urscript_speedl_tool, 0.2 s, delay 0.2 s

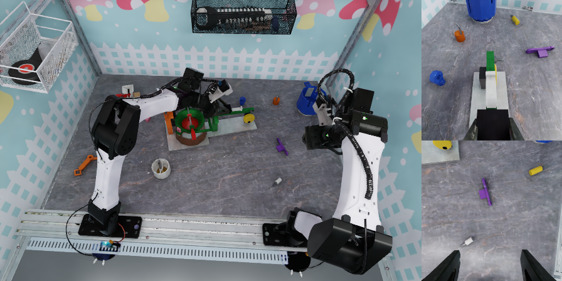R 325 615 420, -5 87 49, 100 0 10, 59. L 64 713 627, 84 52 16, 19 -1 -98, 26. Camera 845, 1 83 56, 100 -1 0

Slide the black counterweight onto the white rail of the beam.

speedl(in_tool([0.000, 0.000, 0.000, 0.00, 0.00, 0.00]), a=5) # right
rq_move(91) # right
speedl(in_tool([0.000, 0.000, 0.000, 0.00, 0.00, 0.00]), a=5) # left
rq_move(255) # left
